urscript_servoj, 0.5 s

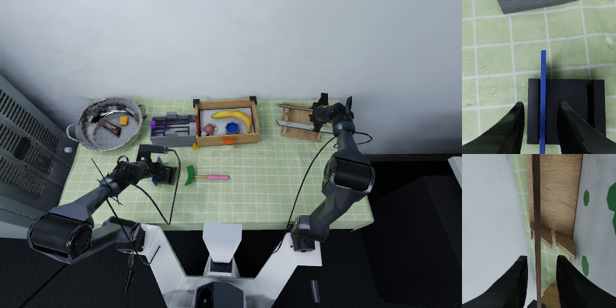R joints -16 97 -70 25 31 64, 445 -372 168, 64 5 -77, -76 14 -63, 21. L joints -14 69 -24 5 21 -12, 243 247 79, 46 -5 -89, -11 -99 0, 25. Camera -142 -29 938, 46 -2 -89, 0 -100 2
servoj([-0.2736, 1.6947, -1.2137, 0.4375, 0.5456, 1.1170]) # right
rq_move(203) # right
servoj([-0.2382, 1.1987, -0.4167, 0.0867, 0.3670, -0.2135]) # left
rq_move(192) # left

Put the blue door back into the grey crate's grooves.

servoj([-0.2383, 1.2035, -0.4133, 0.0929, 0.3605, -0.2205]) # left
rq_move(197) # left
